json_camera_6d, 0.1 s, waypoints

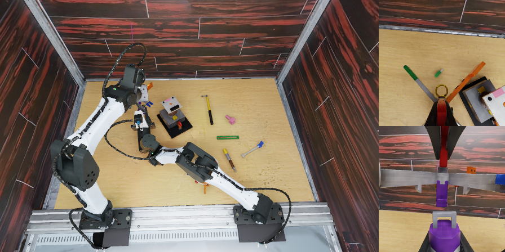R -217 -74 967, -13 -96 26, 99 -12 4, 27. L -222 -144 895, -11 -23 97, 99 -10 9, 8. Camera 936, 1 -50 -86
{"right": {"position": [-0.217, -0.074, 0.967], "rotation": [0.009, -0.264, -0.964, 0.992, -0.122, 0.043], "gripper": 0.027}, "left": {"position": [-0.222, -0.144, 0.895], "rotation": [-0.075, -0.967, -0.242, 0.991, -0.098, 0.086], "gripper": 0.008}}

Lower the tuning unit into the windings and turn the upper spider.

{"right": {"position": [-0.218, -0.083, 0.954], "rotation": [0.050, -0.243, -0.969, 0.991, -0.111, 0.079], "gripper": 0.000}, "left": {"position": [-0.223, -0.144, 0.892], "rotation": [-0.071, -0.967, -0.246, 0.993, -0.093, 0.079], "gripper": 0.000}}
